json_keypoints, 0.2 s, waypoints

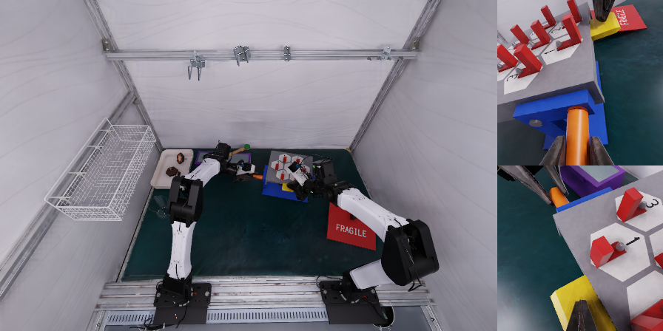R 368 -119 178, 50 59 -63, 75 -66 -3, 0. L 445 29 151, -5 -93 -37, -90 20 -38, 19. Camera -133 64 887, 66 -1 -75, -2 -100 0
{"right": {"points": [307.5, -189.7, 252.9, 360.6, -112.0, 177.8, 375.5, -125.3, 177.2]}, "left": {"points": [451.3, 139.8, 195.7, 427.9, 32.4, 143.8, 462.9, 24.6, 158.6]}}

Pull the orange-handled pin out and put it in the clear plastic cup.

{"right": {"points": [307.7, -189.6, 251.6, 358.8, -112.8, 174.1, 373.7, -126.2, 173.3]}, "left": {"points": [451.2, 156.4, 197.2, 432.0, 48.3, 146.4, 460.1, 42.1, 158.4]}}
